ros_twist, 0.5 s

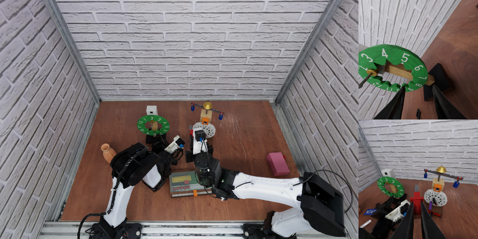R 303 -5 256, 97 20 -13, 20 -98 -1, 13. L 403 143 93, 98 16 -7, 2 -51 -86, 52. Camera -108 50 896, 62 0 -79, 0 -100 0

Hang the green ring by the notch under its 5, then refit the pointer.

right_twist: {linear: {x: 0.000, y: 0.000, z: 0.000}, angular: {x: 0.00, y: 0.00, z: 0.00}}
right_gripper: {position: 0.000}
left_twist: {linear: {x: 0.041, y: 0.012, z: -0.008}, angular: {x: 0.00, y: 0.02, z: 0.01}}
left_gripper: {position: 0.052}
